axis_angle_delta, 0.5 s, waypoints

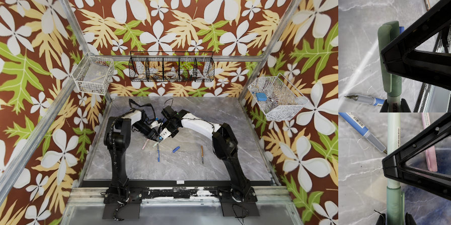R 341 82 87, 9 37 -92, 62 71 34, 17. L 303 127 74, -34 -71 -61, -50 -41 76, 10. Camera -119 67 884, 63 -1 -78, -1 -100 0

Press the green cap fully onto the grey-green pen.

right position: -0.3 0.0 0.3; rotation: -0.50 -0.70 -0.51 1.3; gripper: 3.0
left position: -0.2 -0.4 0.1; rotation: -0.57 0.60 -0.55 0.8; gripper: 0.0
